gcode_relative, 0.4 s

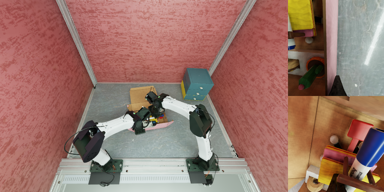R 328 -2 76, 13 12 -98, -86 -48 -17, 0. L 217 90 75, 19 -16 -97, -97 -18 -16, 0. Camera -130 85 869, 64 -2 -77, -1 -100 2

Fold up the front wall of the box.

T2 G91 G1 X1.2 Y-0.2 Z-0.1 A0.2 B0.0 C0.3 S0.0
